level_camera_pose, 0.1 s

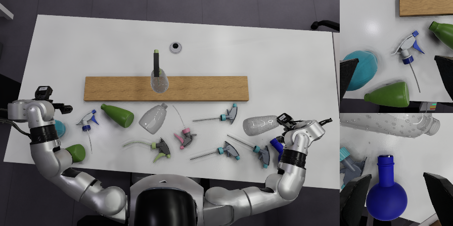R 414 757 71, 11 99 3, 83 -11 55, 56. L -395 676 154, -1 97 26, 100 1 -2, 78. Camera 859, -2 98 20, 100 2 0
R604689268511599503583489555056 L401669288499597526600501498078

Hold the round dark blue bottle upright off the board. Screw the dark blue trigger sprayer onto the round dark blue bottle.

R605689264509600498585493553056 L401669287500597525600500500078
